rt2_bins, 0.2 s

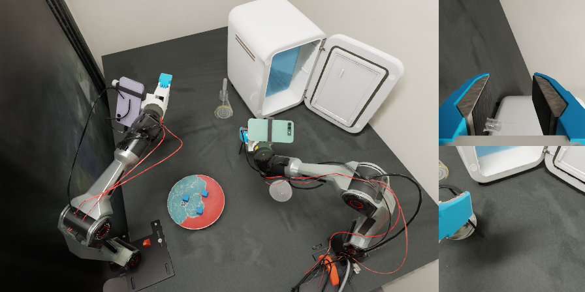R 426 -100 122, 77 -4 -63, -5 -100 0, 82. L 504 219 311, 91 0 -41, 40 -27 88, 48. Camera -173 50 962, 54 -1 -84, -4 -100 -2

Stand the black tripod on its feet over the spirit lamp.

0 128 128 129 126 128 130 71 128 128 128 128 128 128 176
